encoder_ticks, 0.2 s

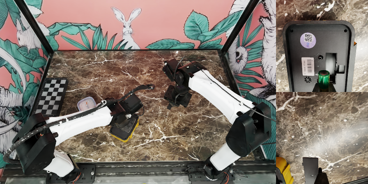R joints 28 96 83 -75 -1 59, 270 -151 143, 2 3 -100, -50 -87 -3, 1. L joints -52 91 60 -50 -7 -23, 203 77 77, 19 -6 -98, -47 -88 -4, 13. Camera -83 20 836, 52 -1 -85, -1 -100 0
2370,3144,2997,1191,2037,2715,1,1460,3081,2733,1481,1968,1784,13

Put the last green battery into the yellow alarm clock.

2370,3144,2997,1191,2037,2715,0,1455,3073,2705,1545,1981,1790,6
